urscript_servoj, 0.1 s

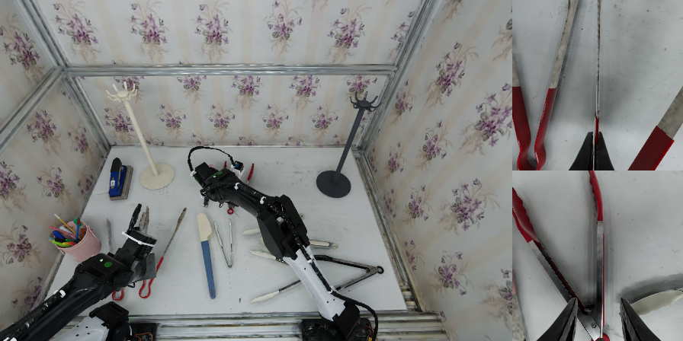R joints 43 144 125 -57 33 64, 454 -5 59, 54 -26 -80, -42 -91 1, 39. L joints -27 50 26 -46 -17 -35, 182 264 63, 43 11 -90, 20 -98 -2, 4. Camera -136 -58 891, 65 -2 -76, -2 -100 2
servoj([0.7502, 2.5074, 2.1900, -1.0014, 0.5840, 1.1083]) # right
rq_move(147) # right
servoj([-0.4726, 0.8700, 0.4594, -0.8037, -0.2921, -0.6125]) # left
rq_move(245) # left

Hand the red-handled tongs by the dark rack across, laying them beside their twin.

servoj([0.7012, 2.5897, 2.1919, -0.9029, 0.5629, 1.0563]) # right
rq_move(145) # right
servoj([-0.4764, 0.9226, 0.3418, -0.5978, -0.2947, -0.6148]) # left
rq_move(255) # left
